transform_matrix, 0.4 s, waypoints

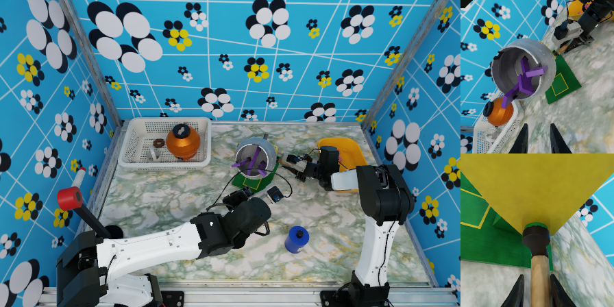R 491 -160 42, 57 71 -41, 80 -37 48, 28. L 250 18 229, 87 -26 -41, -48 -58 -66, 25. Camera -126 86 876, 62 -2 -78, -1 -100 2
right matrix: -0.187 0.798 0.573 0.491 0.604 -0.367 0.708 -0.160 0.775 0.479 -0.413 0.042; gripper: 0.028
left matrix: 0.068 -0.481 0.874 0.250 -0.770 -0.583 -0.261 0.018 0.635 -0.655 -0.409 0.229; gripper: 0.025

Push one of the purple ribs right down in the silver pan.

right matrix: -0.188 0.798 0.573 0.491 0.604 -0.367 0.708 -0.160 0.775 0.479 -0.413 0.042
left matrix: 0.145 -0.349 0.926 0.257 -0.271 -0.914 -0.302 0.024 0.952 -0.207 -0.227 0.228; gripper: 0.024
